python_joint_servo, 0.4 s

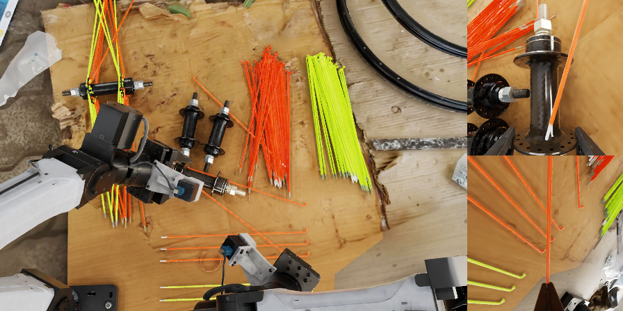R joints 93 124 93 -86 24 48, 51 -54 66, 42 -39 -82, 64 -51 57, 2. L joints -28 85 35 -12 29 84, 230 148 34, 13 -61 -78, -85 34 -41, 56. Camera 4 54 802, 32 -1 -95, -3 -100 0
right.servo_j([1.623, 2.161, 1.618, -1.501, 0.413, 0.837])
right.gripper.move(0.002)
left.servo_j([-0.486, 1.491, 0.611, -0.215, 0.509, 1.463])
left.gripper.move(0.056)

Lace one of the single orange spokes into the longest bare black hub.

right.servo_j([1.611, 2.172, 1.632, -1.501, 0.419, 0.827])
right.gripper.move(0.000)
left.gripper.move(0.045)
